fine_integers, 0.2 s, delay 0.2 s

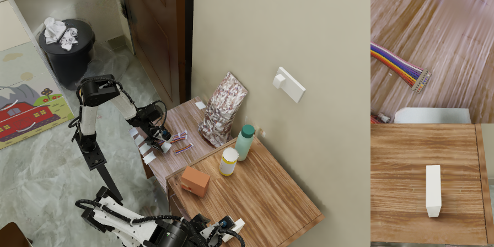R 220 -416 401, 71 3 -70, 4 -100 0, 94. L 312 100 47, 30 -61 -73, -90 -43 -1, 54. Camera 46 -520 1285, 28 46 -84, 85 -52 0
22014,-41622,40128,-28799,-484,-12086,9371,31248,9970,4670,22040,-14087,8778,5428

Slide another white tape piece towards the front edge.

22004,-41594,40133,-28795,-489,-12086,9397,25584,6288,5687,19186,-16414,7824,4771
